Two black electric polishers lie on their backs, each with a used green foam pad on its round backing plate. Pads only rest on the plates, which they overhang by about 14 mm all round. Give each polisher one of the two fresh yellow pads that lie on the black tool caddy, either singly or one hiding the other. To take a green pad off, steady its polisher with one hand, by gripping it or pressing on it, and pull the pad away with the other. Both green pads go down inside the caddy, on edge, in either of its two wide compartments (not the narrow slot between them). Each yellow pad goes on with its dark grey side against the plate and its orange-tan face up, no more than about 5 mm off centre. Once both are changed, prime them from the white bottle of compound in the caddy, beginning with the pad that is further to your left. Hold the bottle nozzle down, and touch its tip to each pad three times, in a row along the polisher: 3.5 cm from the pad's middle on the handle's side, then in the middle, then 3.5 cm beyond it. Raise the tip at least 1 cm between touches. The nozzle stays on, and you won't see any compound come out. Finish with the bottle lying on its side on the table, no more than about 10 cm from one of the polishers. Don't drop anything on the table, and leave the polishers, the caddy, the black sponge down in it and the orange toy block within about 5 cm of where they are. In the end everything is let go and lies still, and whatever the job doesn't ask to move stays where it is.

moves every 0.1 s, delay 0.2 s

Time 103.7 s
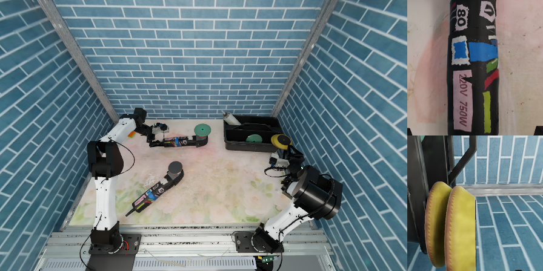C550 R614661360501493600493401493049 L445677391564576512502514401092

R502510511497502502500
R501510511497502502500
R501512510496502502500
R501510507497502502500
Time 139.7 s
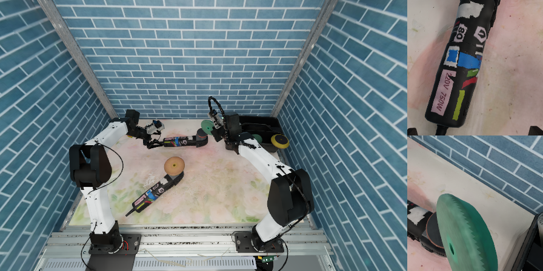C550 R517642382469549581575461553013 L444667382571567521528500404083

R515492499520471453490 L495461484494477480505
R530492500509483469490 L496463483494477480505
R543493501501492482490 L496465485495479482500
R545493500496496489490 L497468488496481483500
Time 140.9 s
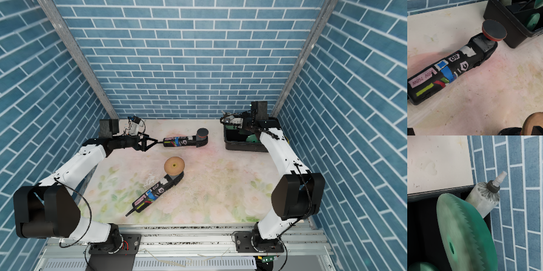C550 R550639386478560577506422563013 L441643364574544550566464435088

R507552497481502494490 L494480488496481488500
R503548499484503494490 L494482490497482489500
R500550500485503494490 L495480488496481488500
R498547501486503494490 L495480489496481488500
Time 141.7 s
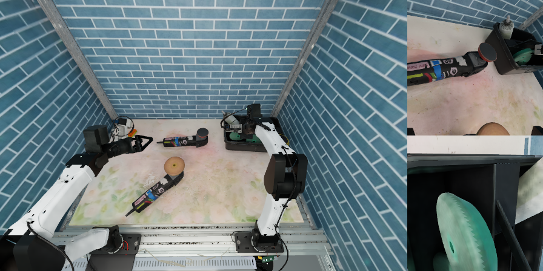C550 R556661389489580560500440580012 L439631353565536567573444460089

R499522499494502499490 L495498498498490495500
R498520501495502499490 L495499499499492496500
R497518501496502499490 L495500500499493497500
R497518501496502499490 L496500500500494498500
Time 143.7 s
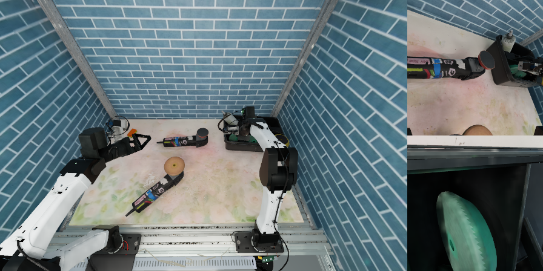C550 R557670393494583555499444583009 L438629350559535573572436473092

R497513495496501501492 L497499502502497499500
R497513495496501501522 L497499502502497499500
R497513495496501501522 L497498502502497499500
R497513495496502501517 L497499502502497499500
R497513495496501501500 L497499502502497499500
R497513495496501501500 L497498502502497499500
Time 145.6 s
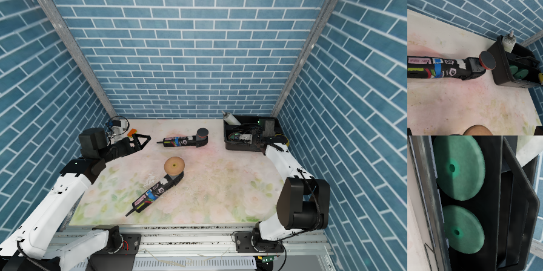C550 R570658375501565576501424565037 L438629350558536573572436474092

R522490486515498499505 L498498502503498500500
R522492485516497499505 L498498502503498500500
R526496478516497499500 L498498502503498500500
R522494483513497498500 L498498502503498500500
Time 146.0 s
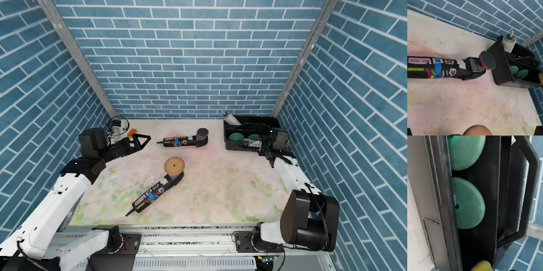C550 R580658368503556583501417556041 L438629350558536573572436474092

R520490485515496498505 L498498502503498500500
R521490484516496498505 L498498502503498500500
R526495478516496498500 L498497502503498500500
R520494483513496498500 L499496502
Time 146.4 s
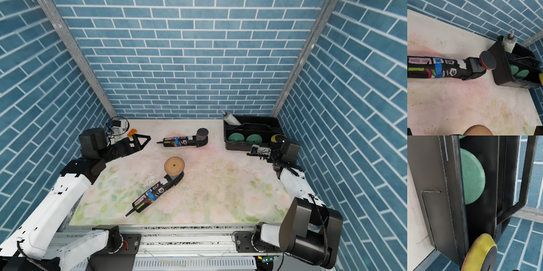C550 R591659360505546589501411546047 L438629350558536574572436474092

R518494487516495497500 L499496502
R520496488519495497500 L500498501
R523501487520495497500
R522506497521495497505
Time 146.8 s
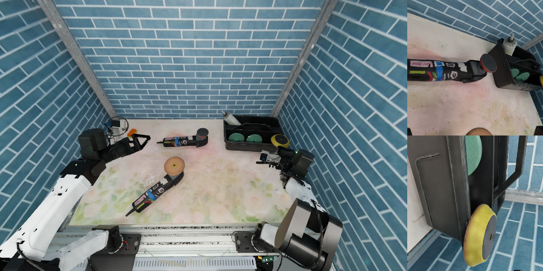C550 R601660354508536593500407537047 L438629350557534575573437474092

R514504507522493496505
R509501511522494496500
R504493508520495496500
R503487507518496496500
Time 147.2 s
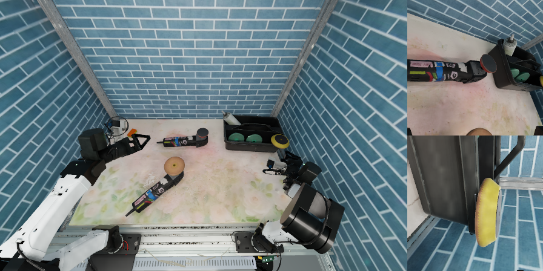C550 R610669354507521597500402521051 L438629350557534575573437474092

R501487506516497496500
R500493505513497498500
R500496504511498499500
R500495503510498500500
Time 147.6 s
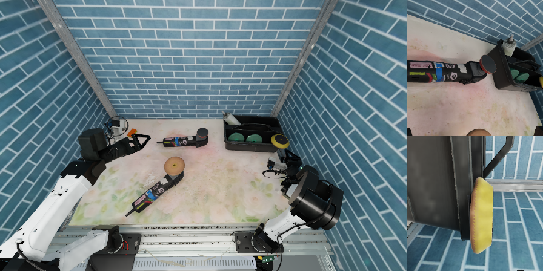C550 R612669356506509599496401509051 L438628350557534575573437474092

R501494504510498499500
R501495504509498499500
R501495504508498500500
R500495502506498500500
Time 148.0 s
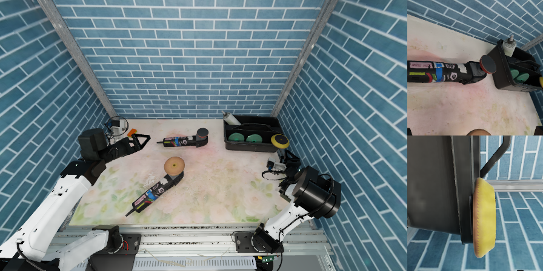C550 R613671358505501600495400502051 L438628350557534575573437474092

R499494500505499500500
R498495499503499501500
R498497498
R498499498
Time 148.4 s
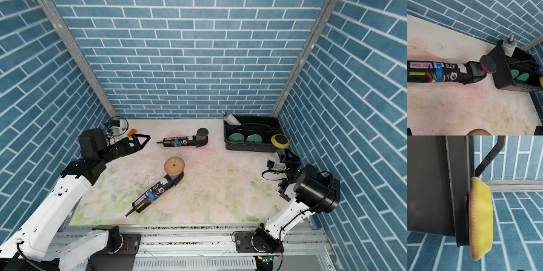C550 R614670359504498600494400498051 L438629350557534575573437474092

R498499498
R498499498
R498499498
R498499498
R499500498
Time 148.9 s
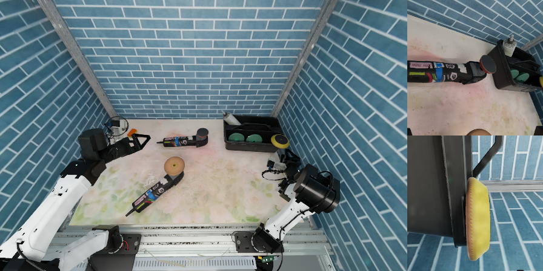C550 R614670359504497600494400497051 L438628350557534575573437474092

R499501498
R499502498
R499502499
R499502499
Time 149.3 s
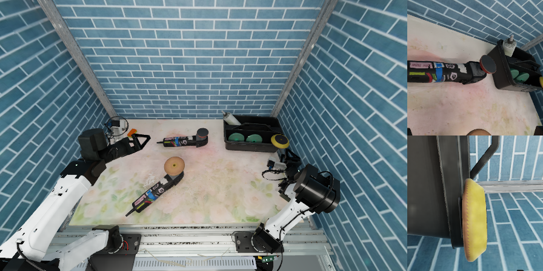C550 R614669359503496600495400496051 L438628350557534575573437474092

R500502499
R500503507
R500503515
R501503514
R501505516
R502507515498502502500
R503508517498502502500
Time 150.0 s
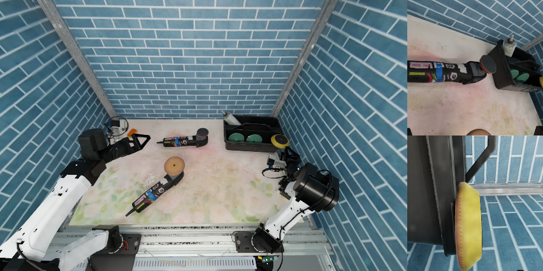C550 R614668362502494600493400494051 L438628350557534575573437474092

R502509512497502502500
R502509510497502503500
R503509509497502503500
R502508512497502502500
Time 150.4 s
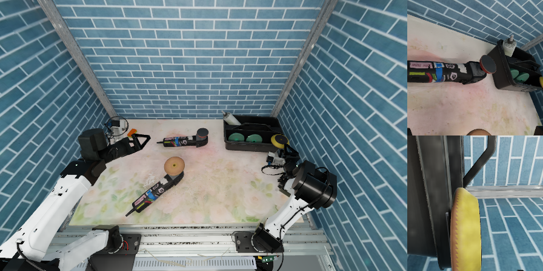C550 R614668366501493600493400494051 L438628350557534575573437474092

R502509512497502502500
R502510512497502502500
R502510509497502502500
R502510507497502502500
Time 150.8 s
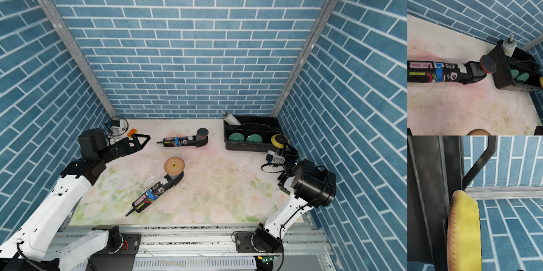C550 R614667369501493600493400493051 L438628350557534575573437474092

R502508504497502502500
R501508503497502502500
R501508503497502502500
R501507503498502502500
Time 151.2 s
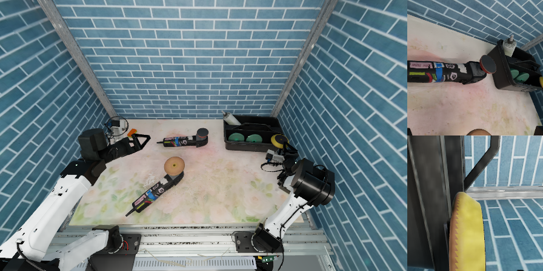C550 R614668370502494600494400494051 L438628350557534575573437474092

R501507503498502502500
R501507503498501502500
R501507503498501501500
R501507503
R500506503
R500506503
R500506503
R500506503
R500506503
R501506503
R501505502
R501504501
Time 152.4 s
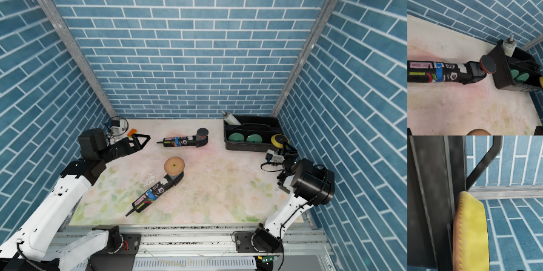C550 R614669370502494600494400494051 L438628350557534575573437474092

R501503501
R501503501
R501503501
R501503501
R501503501
R500503501
R500502500
hold
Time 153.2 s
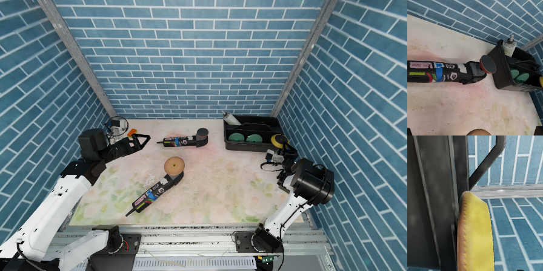C550 R615669371503495600495400495051 L438628350557534575573437474092

hold
hold
R500500500500500500495
R500500500500500500495
R500500500500500500492
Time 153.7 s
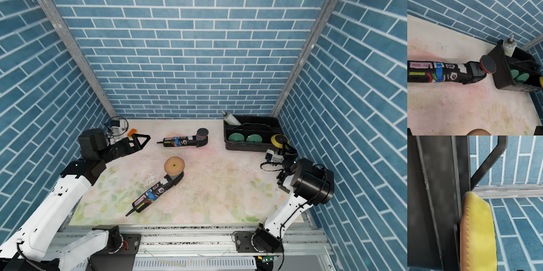C550 R614670371503496600495400496051 L438628350557534575573437474092

R500500500500500500492
R500500500500500500492
R500500500500500500492
R500500500500500500492
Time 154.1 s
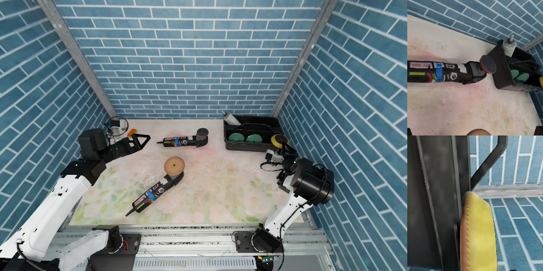C550 R614670371503496600495400496040 L438628350557534575573437474092

R500500500500500500492
R500500500500500500492
R500500500500500500492
R500500500500500500492
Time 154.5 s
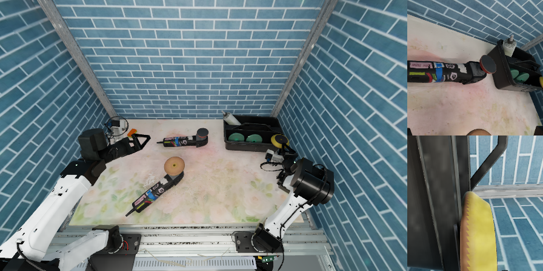C550 R614670371503496600495400496028 L438629350557534575573437474092

R500500500500500500492
R500500500500500500492
R500500500500500500492
R500500500500500500493
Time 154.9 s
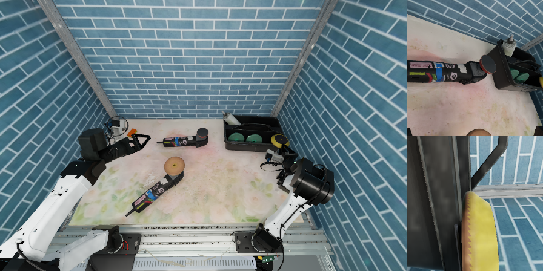C550 R614670371503496600495400496017 L438629350557534575573437474092

R500500500500500500495
R500500500500500500495
R499486497500500500506
R497472493
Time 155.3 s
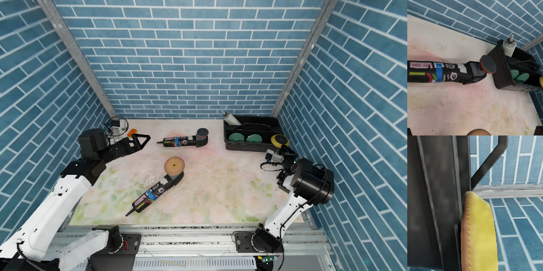C550 R614670371503496600495400496016 L438629350557534575573437474092

R488454488500497500500
R478440483501495499500
R472443481500493500500
R469456482498491501500
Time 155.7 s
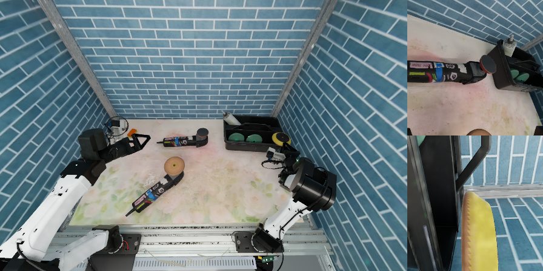C550 R613661370503495600495400495016 L438629350557534575573437474092

R476483488495492526500
R484503493493493551500
R491513496493494571500
R493511496494495580500
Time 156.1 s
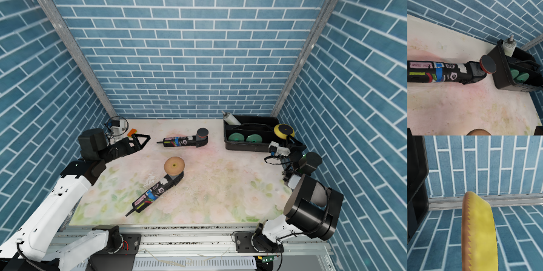C550 R607643365498491600501400491016 L438629350557534575573437474092

R493506496496496584500
R494503496497496585500
R494502496498496586500
R493501496498496587500
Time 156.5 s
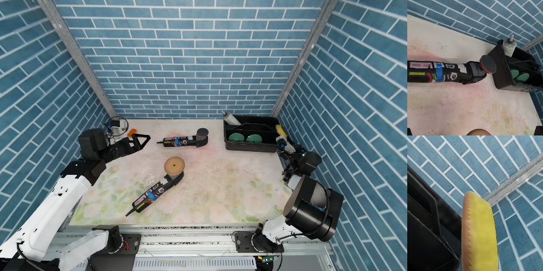C550 R606644365502495600574433495017 L438629350557534575573437474092

R494501496498497587500
R494501496498497587500
R494501496498497587500
R494501496498497587500
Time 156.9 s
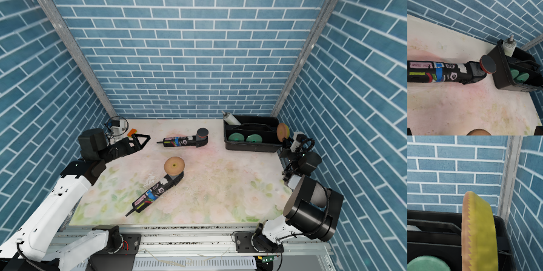C550 R607642365505498600600498495017 L438629350557534575573437474092

R479500499496496565500
R465498503495496544500
R465497502496496525500
R465493501496498515500
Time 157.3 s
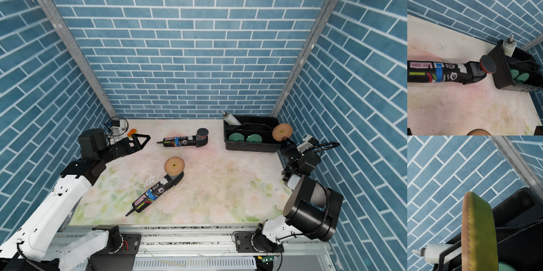C550 R606643366503504600574567495017 L438629350557534575573437474092

R467494501495500511500
R462497503494500510500
R470498501495500508500
R472499501495500507500
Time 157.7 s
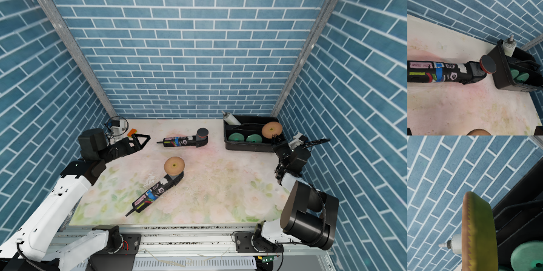C550 R593641369497509600562578495017 L438629350557534575573437474092

R471498502495501508500
R464495504495500508500
R471491503497500506500
R474488504498501506500
